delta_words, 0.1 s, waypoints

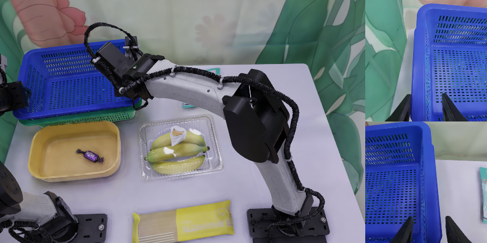R -134 630 495, -14 75 65, 99 7 13, 42. L -445 630 451, -4 73 68, 98 -10 16, 41. Camera 768, 0 87 50, 100 0 0

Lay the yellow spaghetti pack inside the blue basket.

R right 31 up 39 near 7 tipaway 0 open 1 L right 17 up 39 near 22 tipnear 2 cw 4 tipleft 1 open 1
